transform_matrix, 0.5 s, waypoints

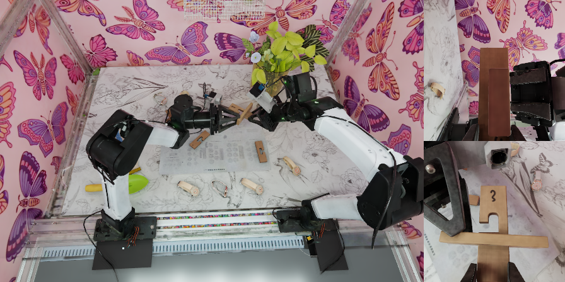R 313 -134 185, 40 61 -69, 82 -57 -2, 27. L 311 -75 175, 1 -100 -1, 2 -1 100, 27. Camera -130 30 825, 48 -3 -88, -4 -100 1
right matrix: 0.402 0.824 0.399 0.313 0.559 -0.566 0.606 -0.134 0.725 -0.021 -0.688 0.185; gripper: 0.027
left matrix: 1.000 0.022 0.015 0.311 0.015 -0.011 -1.000 -0.075 -0.022 1.000 -0.012 0.175; gripper: 0.027

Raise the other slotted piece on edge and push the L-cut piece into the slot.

right matrix: 0.409 0.820 0.400 0.314 0.556 -0.572 0.604 -0.135 0.724 -0.025 -0.690 0.185; gripper: 0.015
left matrix: 1.000 0.019 0.015 0.312 0.015 -0.017 -1.000 -0.075 -0.019 1.000 -0.017 0.175; gripper: 0.046
